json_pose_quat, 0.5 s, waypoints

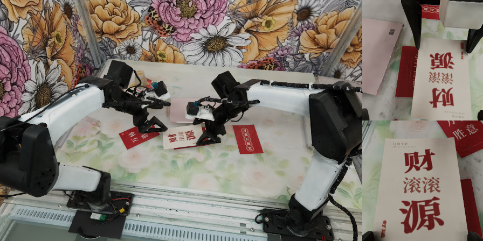R 240 13 105, -14 64 -76, 98 19 -2, 89. L 238 140 172, 23 -73 -64, -95 -30 0, 94. Camera -246 20 723, 65 7 -76, 11 -99 0
{"right": {"position": [0.240, 0.013, 0.105], "rotation": [0.276, -0.599, -0.720, -0.214], "gripper": 0.089}, "left": {"position": [0.238, 0.140, 0.172], "rotation": [0.250, 0.732, -0.535, 0.339], "gripper": 0.094}}

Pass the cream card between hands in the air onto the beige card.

{"right": {"position": [0.262, 0.010, 0.129], "rotation": [0.311, -0.550, -0.744, -0.218], "gripper": 0.084}, "left": {"rotation": [0.251, 0.732, -0.535, 0.340], "gripper": 0.095}}
